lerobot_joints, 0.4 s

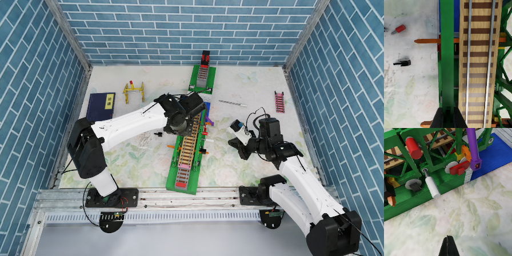R joints 13 42 25 -33 -32 -27, 191 -169 126, 41 64 -65, 81 -59 -7, 0. L joints -55 97 83 -63 -13 -43, 234 36 162, 31 -5 -95, -19 -98 -1, 12. Camera -171 13 890, 49 -3 -87, -1 -100 2
{"right_j1.pos": 12.7, "right_j2.pos": 41.9, "right_j3.pos": 24.9, "right_j4.pos": -32.8, "right_j5.pos": -32.1, "right_j6.pos": -27.4, "right_grip.pos": 0, "left_j1.pos": -54.8, "left_j2.pos": 97.1, "left_j3.pos": 83.2, "left_j4.pos": -63.5, "left_j5.pos": -13.0, "left_j6.pos": -42.6, "left_grip.pos": 12}

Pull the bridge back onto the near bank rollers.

{"right_j1.pos": 6.8, "right_j2.pos": 64.4, "right_j3.pos": 27.2, "right_j4.pos": -24.9, "right_j5.pos": -51.1, "right_j6.pos": -56.8, "right_grip.pos": 0, "left_j1.pos": -54.7, "left_j2.pos": 97.2, "left_j3.pos": 83.4, "left_j4.pos": -63.3, "left_j5.pos": -13.2, "left_j6.pos": -42.5, "left_grip.pos": 0}
